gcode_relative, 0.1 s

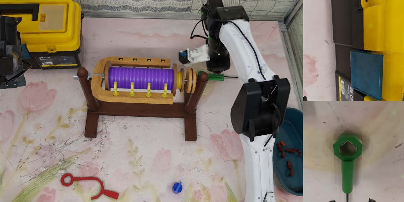R 494 -260 60, 5 -21 -98, 100 -2 6, 30. L 439 334 173, 57 31 -76, 79 4 61, 87. Camera -3 -11 843, 43 -4 -90, -1 -100 4

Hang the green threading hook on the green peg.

T1 G91 G1 X0.0 Y0.0 Z0.0 A0.0 B0.0 C0.0 S30.3
T2 G91 G1 X0.1 Y-0.4 Z-0.1 A0.0 B0.0 C0.0 S87.8
